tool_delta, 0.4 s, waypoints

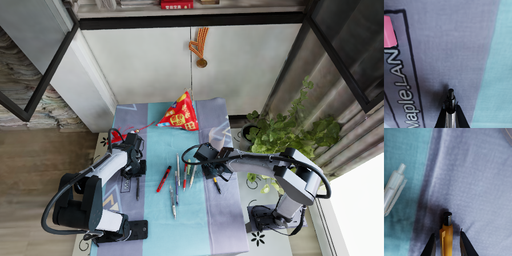R 75 916 315, -8 97 21, 94 1 34, 26. L -254 916 300, 0 100 0, 100 0 9, 9. Camera 933, -1 86 51, 100 1 0

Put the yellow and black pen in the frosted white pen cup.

R505499489503504501474 L500501501499500500520
